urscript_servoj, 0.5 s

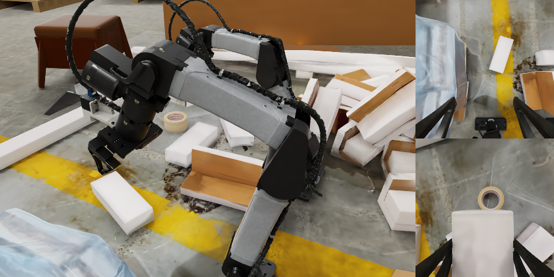R joints -6 124 127 -69 -3 8, 505 -270 192, 41 2 -91, -19 -98 -11, 83. L joints 14 77 98 -83 7 11, 279 277 310, 49 -1 -87, 2 -100 2, 93. Camera -143 626 684, 44 -72 -54, -85 -52 0
servoj([-0.0961, 2.1557, 2.2114, -1.2024, -0.0587, 0.1309]) # right
rq_move(29) # right
servoj([0.2427, 1.3472, 1.7176, -1.4450, 0.1222, 0.1859]) # left
rq_move(0) # left

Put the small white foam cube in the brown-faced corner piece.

servoj([0.1793, 2.0253, 2.0610, -1.1259, -0.3000, -0.3120]) # right
rq_move(38) # right
